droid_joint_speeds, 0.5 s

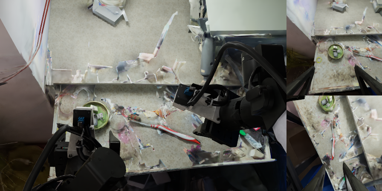R joints -2 90 71 -64 -21 -70, 300 -178 128, 12 36 -92, 94 -34 -2, 39. L joints -47 73 37 -14 -32 -33, 279 63 106, 76 -3 -65, -4 -100 -1, 91. Camera 147 3 718, 34 -10 -93, -3 -100 9

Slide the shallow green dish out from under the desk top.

[0.00, 0.00, 0.00, 0.00, 0.00, 0.00, 0.58, 0.00, -0.01, -0.01, 0.00, 0.00, 0.00, 0.00]
